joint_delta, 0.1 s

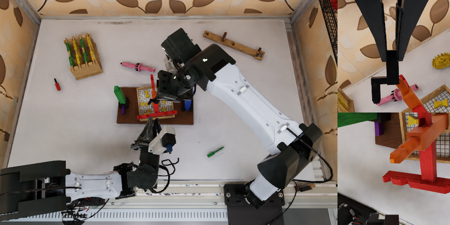R joints 39 104 102 -68 -23 44, 277 7 224, 0 51 -86, 0 -86 -51, 10. L joints -81 94 28 63 -77 30, 210 30 191, 100 -7 -1, -7 -85 -53, 19. Camera 7 -18 856, 33 0 -94, 0 -100 0

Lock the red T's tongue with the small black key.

R511522535519506431490 L486410505295468379499
